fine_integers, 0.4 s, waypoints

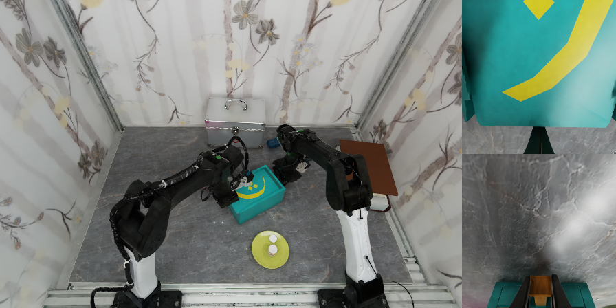R 415 -141 25, -10 19 -98, -88 -47 0, 23. L 299 74 95, 7 -13 -99, -87 -50 0, 0. Camera -127 59 881, 63 -1 -78, -1 -100 0
41460,-14118,2530,-25875,15500,2738,2291,29859,7392,9469,26434,-15327,1953,0

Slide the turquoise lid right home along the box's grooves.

41069,-13424,2527,-25870,15476,2797,0,30486,6276,9519,26451,-15295,1995,0
